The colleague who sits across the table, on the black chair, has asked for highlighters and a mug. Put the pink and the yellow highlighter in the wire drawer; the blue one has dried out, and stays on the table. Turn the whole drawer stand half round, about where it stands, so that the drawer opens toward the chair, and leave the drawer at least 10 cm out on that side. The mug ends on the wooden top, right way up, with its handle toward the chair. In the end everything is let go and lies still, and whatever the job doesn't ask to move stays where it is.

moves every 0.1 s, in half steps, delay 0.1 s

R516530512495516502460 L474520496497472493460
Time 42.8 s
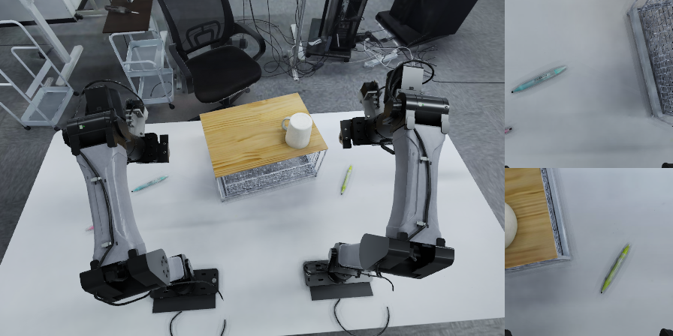C559 R574640356495587549600500509092 L438642344498589545600499508092

R534558526486530504460 L447540495493442484460
R546604534475544507467 L410568479487408475467
R557632538467556508487 L385582468485384472486
R561656534458562510493 L367598457483368468493
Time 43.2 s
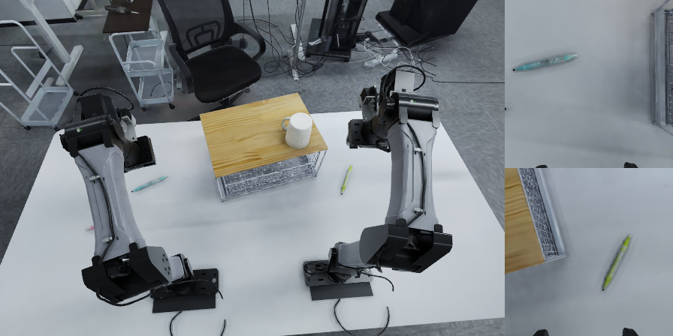C559 R576650359498591540600504497044 L430649342494592538593492535044

R562664531456564509500 L362606452483360468500
R560652530459558505500 L355600451487356471500
R555638530462552504500 L353592452489354474500
R539602518470538502500 L357592450488356477500
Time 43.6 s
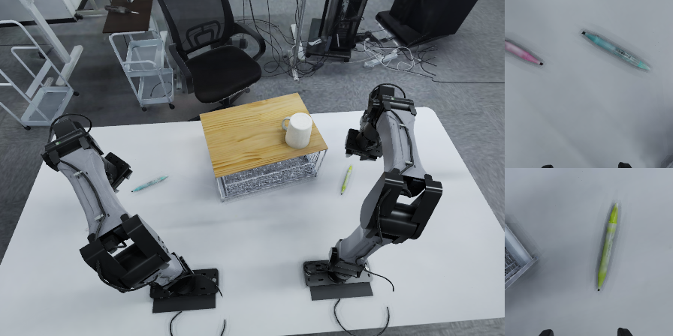C559 R584677364500599515595504469041 L408666334489597520546487588040

R524576505475526503500 L363598443485358476500
R513534494485516500500 L386594446483376477500
R507510490491508500500 L401580450484394479500
R507498490495506498500 L435548468488430488500
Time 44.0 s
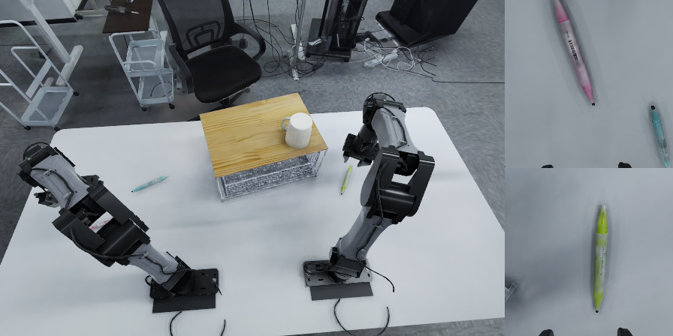C559 R587689367499600504591502459041 L388683326496600503479496598040

R508498490495506498500 L462524478492456493500
R508498490495506498500 L487506486494478496500
R506498489495504498500 L493498490497488497500
R507498490495504498500 L496498491497492497500
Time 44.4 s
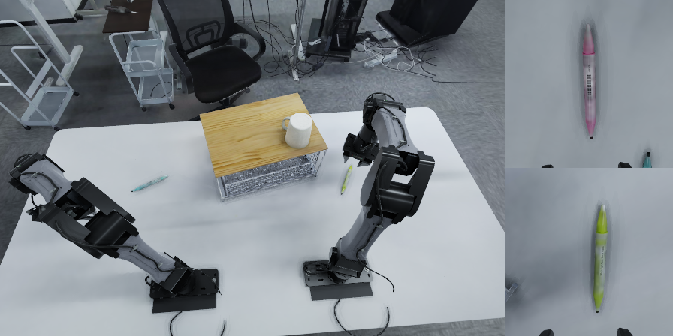C559 R587689367499600504591502458041 L381689324499600500458499591040

R507498490496504500500 L496498491497492497500
R505498491 L496498491497494497500
R502498490 L496498491497494497500
R499498492 L500500489495496498500
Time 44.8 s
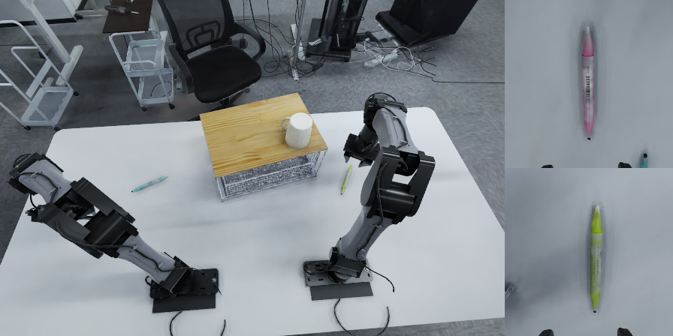C559 R588689366500600504590502457041 L380688324499600501457499590040

R498500495 L505500491494498496500
R498500496 L507500492496498495500
L507500492
L507500492
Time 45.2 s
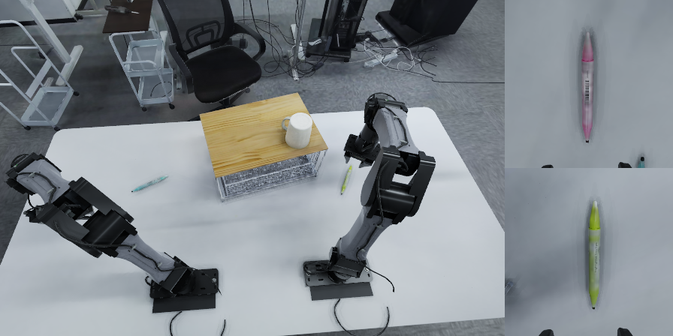C559 R588689366500600503590501456041 L380688323499600500455500589040

L506500495
L505500496
hold
hold
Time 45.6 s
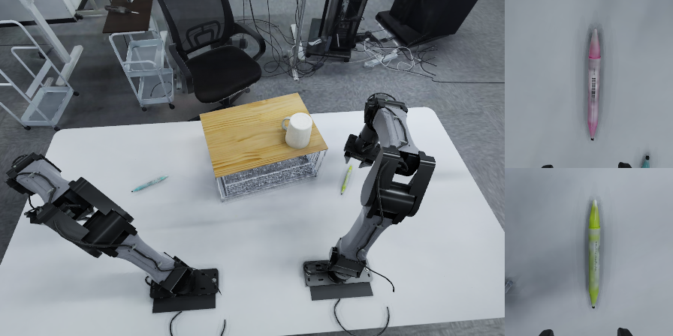C559 R588689365500600503590501456041 L381688323501600499455501589040

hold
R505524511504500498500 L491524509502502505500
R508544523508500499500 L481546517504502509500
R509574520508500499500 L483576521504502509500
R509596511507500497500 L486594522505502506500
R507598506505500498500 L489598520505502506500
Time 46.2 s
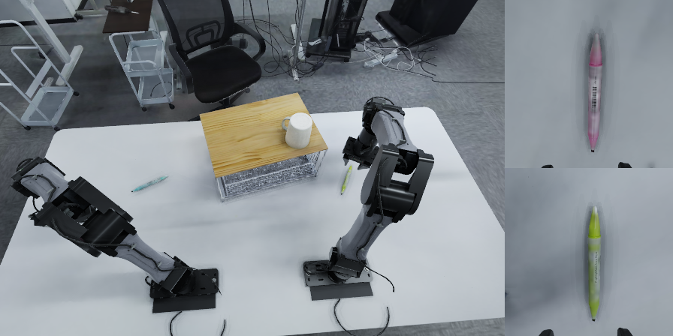C559 R589693366500600503590501456041 L380693322500600499455502589040

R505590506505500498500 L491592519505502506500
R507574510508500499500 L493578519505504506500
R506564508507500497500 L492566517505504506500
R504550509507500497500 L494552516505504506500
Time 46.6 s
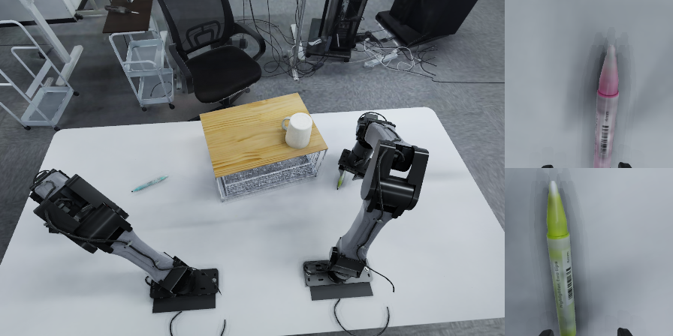C559 R588707364499600500589501455041 L381707322503600497454504589040

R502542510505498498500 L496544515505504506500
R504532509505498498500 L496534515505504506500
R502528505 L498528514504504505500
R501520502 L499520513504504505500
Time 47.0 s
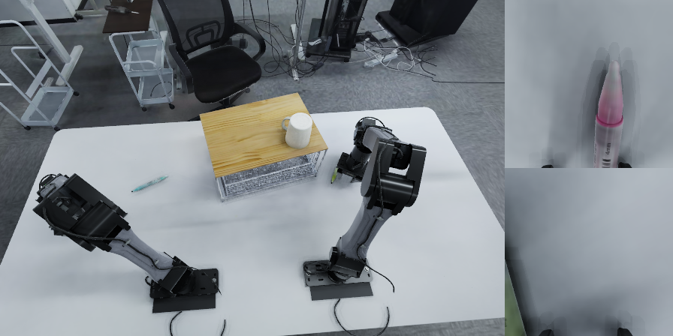C559 R589713364500600501589501455041 L381713322502600497454503589040

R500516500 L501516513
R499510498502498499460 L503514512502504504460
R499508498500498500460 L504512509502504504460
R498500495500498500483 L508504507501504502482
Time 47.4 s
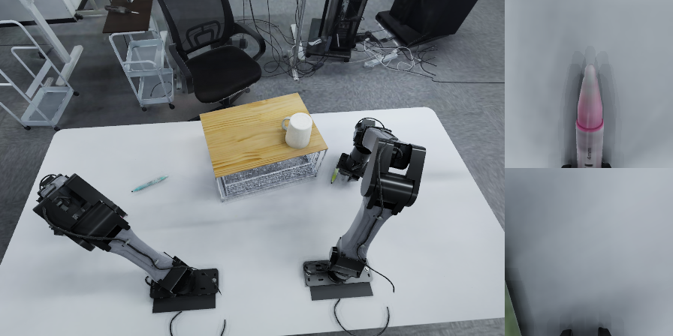C559 R589714365500600501589500455017 L380713322501600498454503589018

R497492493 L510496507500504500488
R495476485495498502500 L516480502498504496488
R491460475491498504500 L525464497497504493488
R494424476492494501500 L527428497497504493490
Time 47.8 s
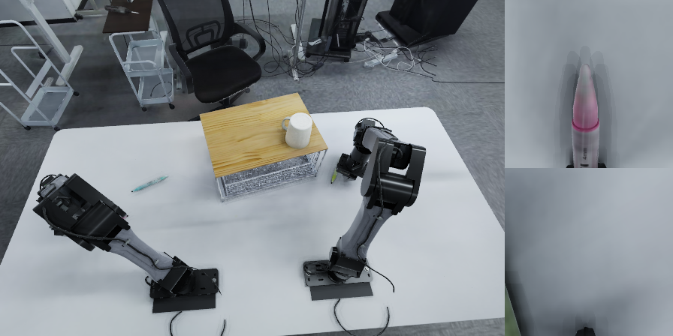C559 R589714364500600500589500455000 L381713322502600497454503589012

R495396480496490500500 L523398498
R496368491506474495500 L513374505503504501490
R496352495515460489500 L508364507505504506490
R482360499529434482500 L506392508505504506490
